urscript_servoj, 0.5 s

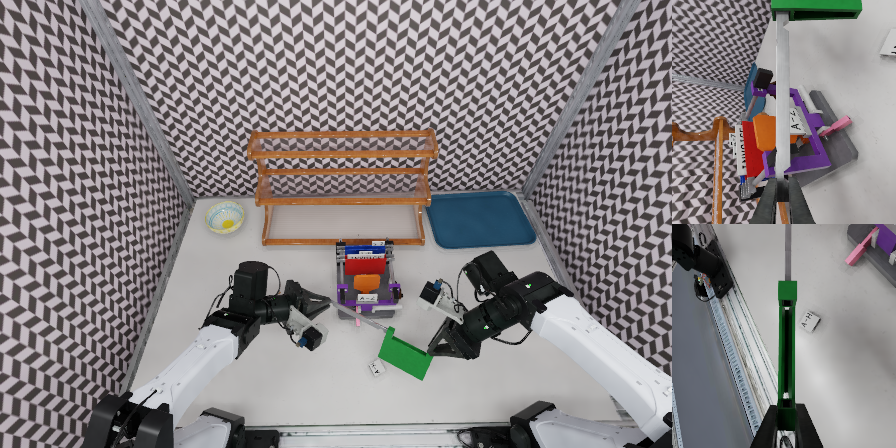R joints 24 68 55 -66 -40 -24, 150 -121 164, -13 65 -75, 74 -44 -51, 14. L joints -16 67 33 -3 48 101, 259 103 156, 30 -86 -41, -44 25 -86, 10. Camera -104 64 875, 64 1 -77, -1 -100 -2
servoj([0.4213, 1.1807, 0.9584, -1.1558, -0.6934, -0.4112]) # right
rq_move(218) # right
servoj([-0.2733, 1.1736, 0.5794, -0.0602, 0.8363, 1.7683]) # left
rq_move(228) # left

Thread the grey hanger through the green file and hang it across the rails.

servoj([0.4213, 1.1809, 0.9588, -1.1560, -0.6925, -0.4101]) # right
rq_move(255) # right
servoj([-0.3058, 1.1634, 0.5614, -0.0073, 0.8045, 1.7247]) # left
rq_move(255) # left
